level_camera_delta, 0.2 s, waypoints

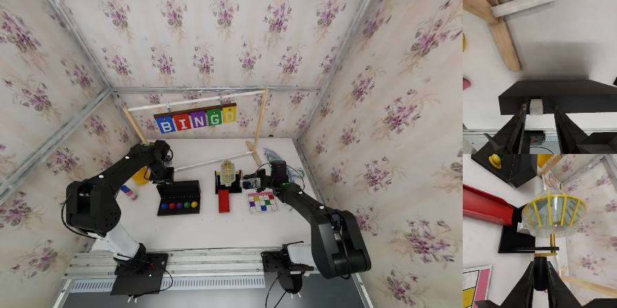R 84 657 395, -72 50 48, -5 -73 69, 18. L -316 677 375, 1 100 0, 100 -1 7, 43. Camera 791, 1 77 64, 100 -1 0

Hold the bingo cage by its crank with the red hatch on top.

R500500500500500500495 L497496502502500502501
